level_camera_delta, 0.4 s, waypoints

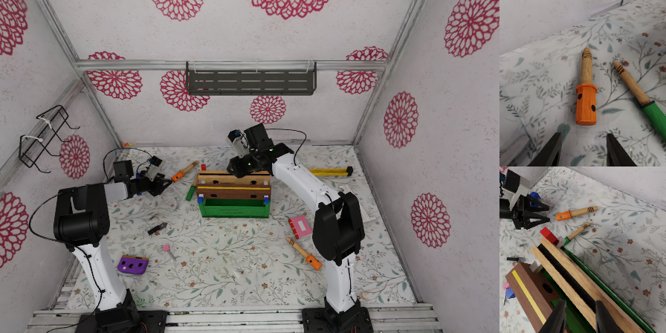R -63 671 554, -61 70 38, 70 25 67, 30. L -355 829 622, 51 56 65, 79 -1 -61, 45. Camera 881, -1 77 64, 100 1 0

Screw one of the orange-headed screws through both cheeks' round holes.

R500500500500500500501 L534535540499500501501
